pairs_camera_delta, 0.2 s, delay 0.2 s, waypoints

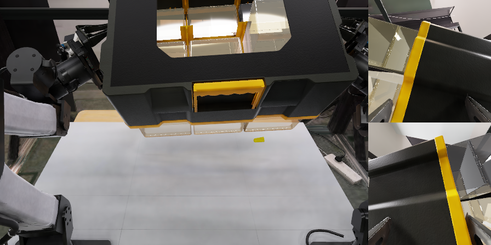R 265 -180 557, -74 -64 19, -20 49 85, 92. L -139 -165 577, 78 -57 24, -16 -57 -81, 92. Camera 553, 0 -79 -61

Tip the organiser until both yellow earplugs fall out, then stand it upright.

R: position x=-16 y=-16 z=-30 rotation rx=+9.9 ry=-0.1 rz=-3.3 | L: position x=+14 y=-19 z=-30 rotation rx=+9.8 ry=+0.2 rz=+1.9
